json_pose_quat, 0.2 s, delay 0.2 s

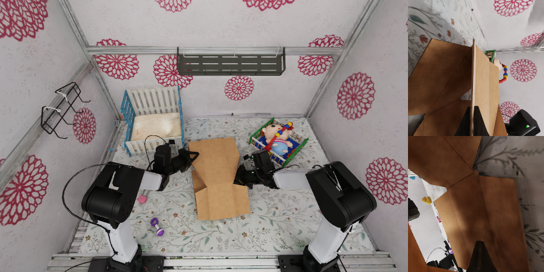R 326 -59 29, 21 75 -62, -17 -60 -78, 0. L 416 94 98, 61 -73 -31, 7 -35 94, 3. Camera -57 52 803, 64 1 -77, -1 -100 -1
{"right": {"position": [0.326, -0.059, 0.029], "rotation": [0.430, -0.892, 0.125, -0.059], "gripper": 0.000}, "left": {"position": [0.416, 0.094, 0.098], "rotation": [0.533, 0.783, 0.209, 0.245], "gripper": 0.003}}

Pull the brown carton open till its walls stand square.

{"right": {"position": [0.323, -0.059, 0.014], "rotation": [0.427, -0.894, 0.128, -0.051]}, "left": {"position": [0.415, 0.093, 0.098], "rotation": [0.537, 0.785, 0.202, 0.235], "gripper": 0.000}}
